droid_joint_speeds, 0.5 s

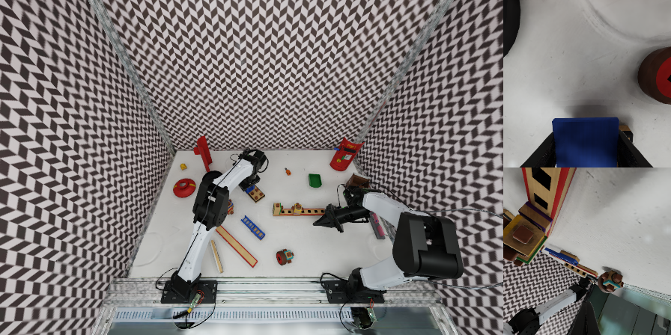R joints -7 93 52 -63 -52 32, 226 -198 86, -6 80 -60, -74 -44 -51, 0. L joints -30 138 120 -66 -13 -67, 450 101 36, 19 14 -97, 62 -78 1, 52. Camera -44 66 797, 63 1 -78, 0 -100 -1

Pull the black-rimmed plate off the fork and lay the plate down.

[0.07, -0.10, 0.04, 0.22, -0.01, -0.13, 1.00, 0.00, 0.00, 0.22, -0.23, 0.01, -0.01, 0.88]
